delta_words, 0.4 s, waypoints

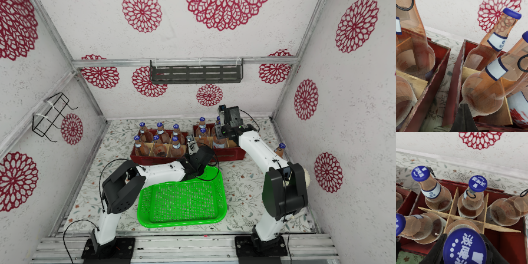R 106 641 591, -20 68 71, 96 0 27, 39. L -17 723 539, -3 40 92, 95 -26 15, 0. Camera 865, -1 74 67, 100 1 0

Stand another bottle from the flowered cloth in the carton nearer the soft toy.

R right 1 down 38 away 4 tipaway 2 close 39 L left 1 down 18 near 4 tipnear 3 cw 1 tipleft 2
